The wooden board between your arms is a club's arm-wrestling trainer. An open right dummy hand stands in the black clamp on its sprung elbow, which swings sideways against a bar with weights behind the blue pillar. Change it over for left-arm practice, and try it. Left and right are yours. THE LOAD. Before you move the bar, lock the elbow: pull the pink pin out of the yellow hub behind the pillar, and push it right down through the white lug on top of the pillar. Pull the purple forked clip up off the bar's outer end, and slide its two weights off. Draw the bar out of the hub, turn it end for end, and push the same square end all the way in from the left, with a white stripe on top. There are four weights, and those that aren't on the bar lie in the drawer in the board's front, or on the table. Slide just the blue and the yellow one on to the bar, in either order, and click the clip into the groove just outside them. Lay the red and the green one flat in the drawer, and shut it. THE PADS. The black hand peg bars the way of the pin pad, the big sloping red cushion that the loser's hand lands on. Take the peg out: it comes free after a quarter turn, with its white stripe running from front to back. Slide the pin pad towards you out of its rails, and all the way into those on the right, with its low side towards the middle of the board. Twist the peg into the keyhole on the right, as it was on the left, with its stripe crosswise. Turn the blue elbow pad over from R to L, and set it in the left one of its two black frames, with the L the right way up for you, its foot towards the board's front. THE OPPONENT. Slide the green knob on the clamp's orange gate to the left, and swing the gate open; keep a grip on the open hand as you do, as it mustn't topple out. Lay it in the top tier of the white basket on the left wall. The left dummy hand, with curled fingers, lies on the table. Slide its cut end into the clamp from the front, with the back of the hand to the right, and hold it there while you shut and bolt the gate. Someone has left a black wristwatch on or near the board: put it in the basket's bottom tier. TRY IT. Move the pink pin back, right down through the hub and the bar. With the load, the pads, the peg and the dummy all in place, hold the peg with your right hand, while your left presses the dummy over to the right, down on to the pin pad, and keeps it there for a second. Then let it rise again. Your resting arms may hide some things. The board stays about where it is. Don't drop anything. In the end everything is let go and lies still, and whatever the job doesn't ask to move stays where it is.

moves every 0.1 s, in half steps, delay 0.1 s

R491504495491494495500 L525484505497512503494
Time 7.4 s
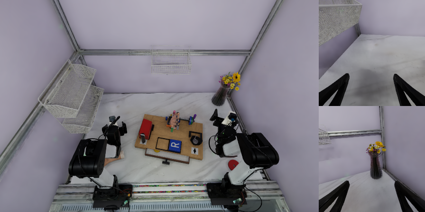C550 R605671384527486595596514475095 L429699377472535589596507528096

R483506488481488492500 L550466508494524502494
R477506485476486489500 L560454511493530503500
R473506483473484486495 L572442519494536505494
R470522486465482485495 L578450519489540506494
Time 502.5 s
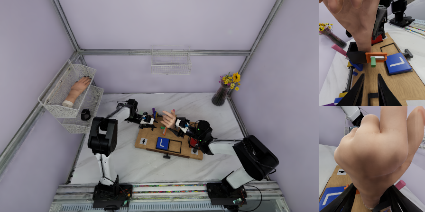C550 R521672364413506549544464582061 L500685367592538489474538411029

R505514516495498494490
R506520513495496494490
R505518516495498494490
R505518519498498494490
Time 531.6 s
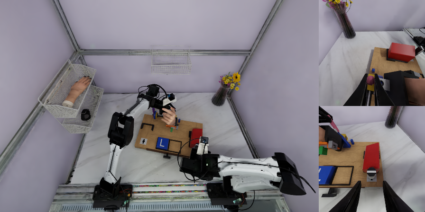C550 R559685330515559579598500481044 L530679392589545499499499400015

hold
L501510502
L501518502
L501524502
L501524502
L503518500
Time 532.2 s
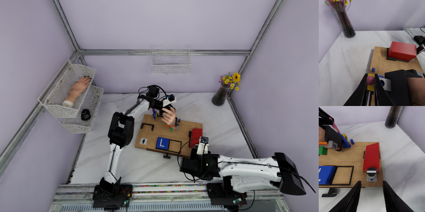C550 R559685330515559579598500481044 L530682392589545499499499400015

L503514500
L501514502
L503514500
L503512500
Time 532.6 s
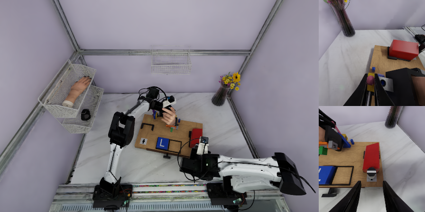C550 R559685330515559579598500481044 L530684392590545499499499400015

L501508502
L501508502
L501508502
L503508500
L503508500
L501508502
L501508502
L501508502
L501506502
L501508502
L500506503
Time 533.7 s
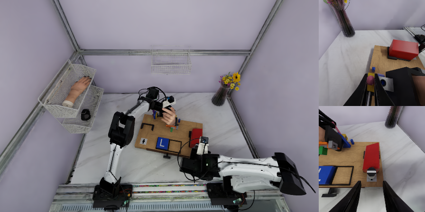C550 R559685330515559579598500481044 L530684392590544499499499400015

L500506503
L500504503
L500502503
L500502503500500500514
L500502503500500500514
L498502501500500500512
L498502494
L497502493494500502500
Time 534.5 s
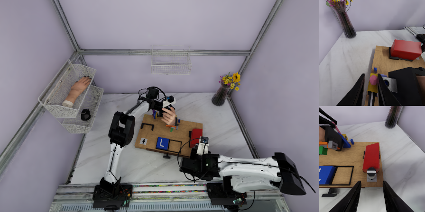C550 R559685330515559579598500481044 L530684394591542500499502400028

L498502491494500502500
L484480493495500504500
L471458493495500504500
L447444489496500501500
L427434490
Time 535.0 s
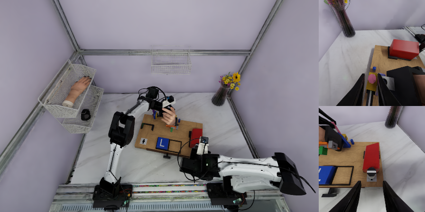C550 R559685330515559579598500481044 L529684393590544499499500400028

L426426491
L419422483506502488500
L423412472512506480500
L430408464514508476500
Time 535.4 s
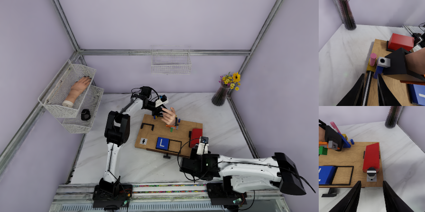C550 R559685330515559579598500481044 L516685393589546498501493400028

L428418456511510473500
L424428451509510470500
L432428447509510467500
L466426427511512463500
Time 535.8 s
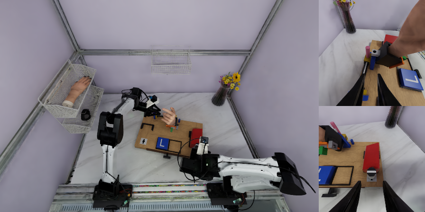C550 R559685330515559579598500481044 L504682389592539497499493400028

L499422416513514459500
L515416421516514459500
L530412445521512462500
L535416464523510468500
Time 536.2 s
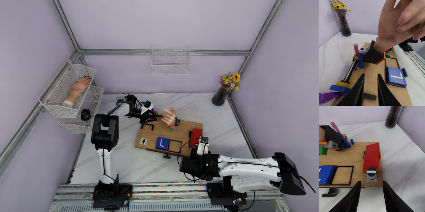C550 R559685330515559579598500481044 L500681377596527493496490401028

L537424473520508474500
L533428481518508478500
L527430486515506480500
L523432487513506481500
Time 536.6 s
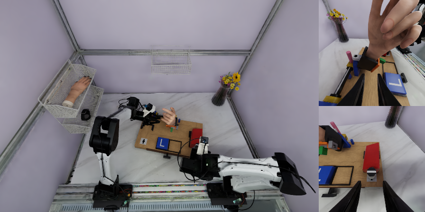C550 R559685330515559579598500481044 L505680373597521491492493401028

L519434482512506483500
L519432482513506481500
L519432482515506483500
L516432485515506483500
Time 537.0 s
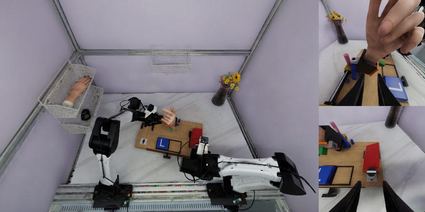C550 R559685330515559579598500481044 L508679371598518491492493401028

L511432488514506486500
L505434491514506486500
L501436489514506489500
L501438486514506489500
